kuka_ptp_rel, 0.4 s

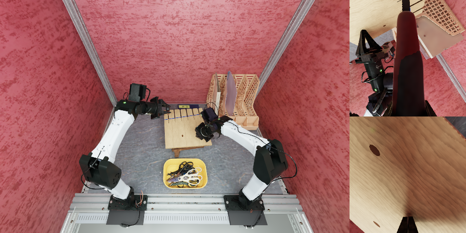R joints 29 99 77 -45 -12 78, 339 -79 134, 24 36 -90, -67 -61 -43, 0. L joints -14 92 98 -48 44 -113, 368 93 342, 35 -80 -49, 87 7 50, 31. Camera -121 62 885, 63 0 -77, 0 -100 0

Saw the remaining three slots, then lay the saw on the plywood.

R: PTP_REL {A1 0.01, A2 0.13, A3 0.31, A4 -0.59, A5 0.07, A6 -0.13}
L: PTP_REL {A1 0.50, A2 1.22, A3 -4.56, A4 5.52, A5 0.35, A6 0.44}
L: GRIP(0.0)
